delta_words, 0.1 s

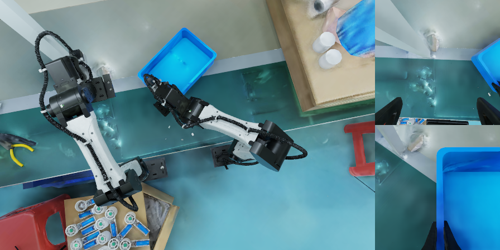R -106 954 268, -52 72 47, 67 0 74, 8. L -291 790 245, -10 89 44, 97 0 23, 94. Camera 1082, 0 99 16, 100 0 0

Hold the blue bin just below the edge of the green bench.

R right 20 down 1 near 37 ccw 8 close 8
